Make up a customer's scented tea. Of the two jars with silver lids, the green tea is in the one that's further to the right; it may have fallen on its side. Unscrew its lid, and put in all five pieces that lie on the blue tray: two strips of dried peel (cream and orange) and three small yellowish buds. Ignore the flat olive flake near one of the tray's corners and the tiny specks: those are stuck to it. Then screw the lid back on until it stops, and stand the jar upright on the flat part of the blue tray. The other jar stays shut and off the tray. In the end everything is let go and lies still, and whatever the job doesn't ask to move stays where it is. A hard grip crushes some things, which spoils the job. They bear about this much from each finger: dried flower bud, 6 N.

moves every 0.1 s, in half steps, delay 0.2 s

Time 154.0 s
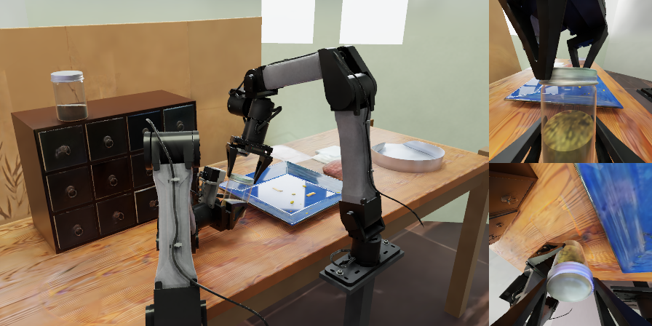C521 R498607499473592472589535529064 L496621496570502572572498430063

R510482507523428520490
R514468511514454511490
R516456515508474506490
R519450515505484504490
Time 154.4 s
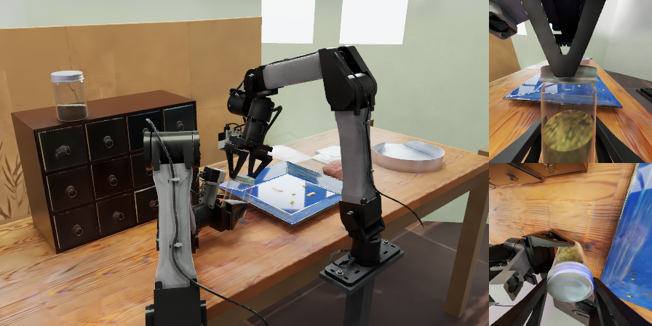C521 R498606499473592473564539566064 L496621496570502571571498430062

R517466511502490501490
R518482503500494497490
R513492500498494496490
R510494503
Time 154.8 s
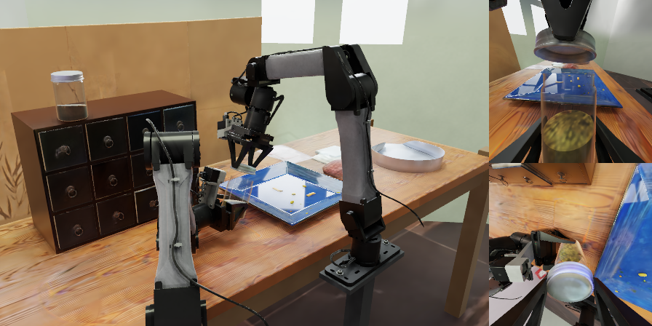C521 R499600501472592474560538570064 L496621496570502571571498430062

R508494506
R508496506
R506498505
R505502504
